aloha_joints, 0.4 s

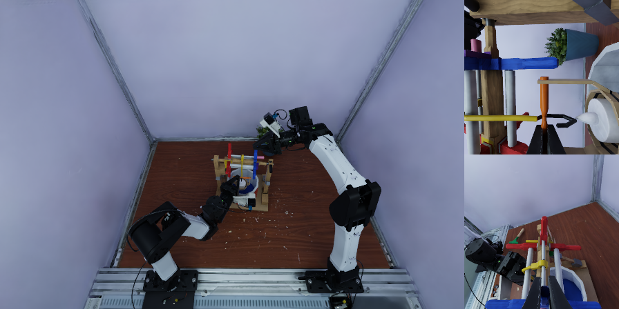R joints 16 116 119 -53 -67 -27, 400 -24 332, -2 95 -31, 94 -8 -32, 10. L joints -43 98 27 74 -16 92, 345 50 189, 89 -44 5, 6 -1 -100, 7. Camera -104 50 895, 64 3 -77, 1 -100 -3
[-0.753, 1.717, 0.475, 1.288, -0.284, 1.606, 0.08, 0.284, 2.020, 2.083, -0.919, -1.170, -0.465, 0.11]

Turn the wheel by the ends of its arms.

[-0.748, 1.760, 0.464, 1.346, -0.279, 1.599, 0.00, 0.284, 2.020, 2.083, -0.919, -1.170, -0.465, 0.00]
